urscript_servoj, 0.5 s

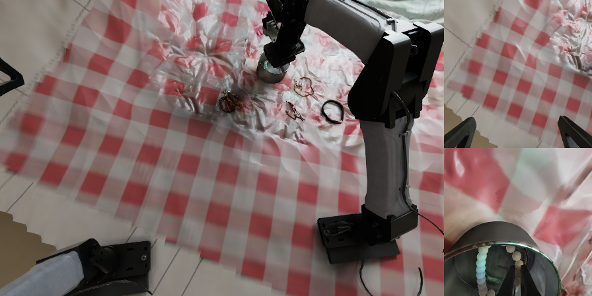R joints 15 144 129 -65 12 -4, 516 -205 32, 20 -15 -97, 28 -94 20, 7. L joints 13 76 98 -83 7 10, 275 356 315, 49 -1 -87, 2 -100 2, 92. Camera 64 58 554, 33 -8 -94, -11 -99 4
servoj([0.2660, 2.5102, 2.2466, -1.1304, 0.2033, -0.0683]) # right
rq_move(236) # right
servoj([0.2329, 1.3240, 1.7160, -1.4550, 0.1303, 0.1805]) # left
rq_move(0) # left

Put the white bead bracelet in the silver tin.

servoj([0.2666, 2.5184, 2.2548, -1.1329, 0.1958, -0.0664]) # right
rq_move(255) # right
